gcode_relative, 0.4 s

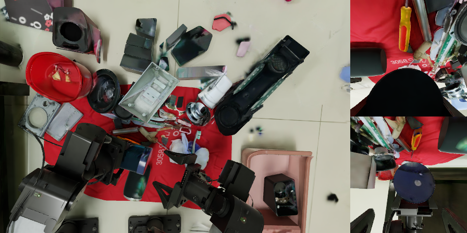R 288 -178 201, 30 76 -58, -95 31 -8, 91. L 314 -69 147, -5 -43 -90, 96 -28 8, 74. Camera 464 -167 693, -7 -9 -99, 1 -100 9

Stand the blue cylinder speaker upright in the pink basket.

T1 G91 G1 X0.2 Y-0.2 Z-0.4 A0.2 B-0.1 C0.0 S92.1
T2 G91 G1 X0.0 Y0.4 Z0.2 A0.0 B0.0 C0.0 S55.5
